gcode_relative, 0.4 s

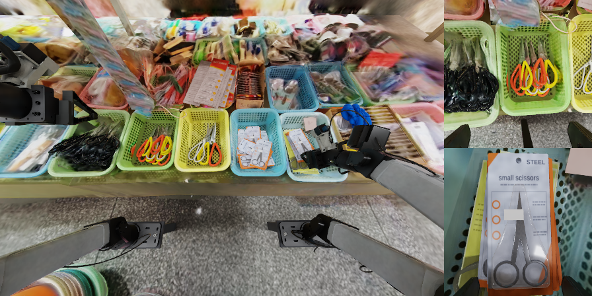R 281 -379 79, 53 4 -84, 25 -96 11, 75. L 277 353 328, 47 -2 -88, -2 -100 2, 92. Camera 54 -11 575, 46 0 -89, -1 -100 -1

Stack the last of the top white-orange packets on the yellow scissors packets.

T1 G91 G1 X-0.3 Y31.3 Z46.3 A-0.3 B0.9 C-8.6 S75.3
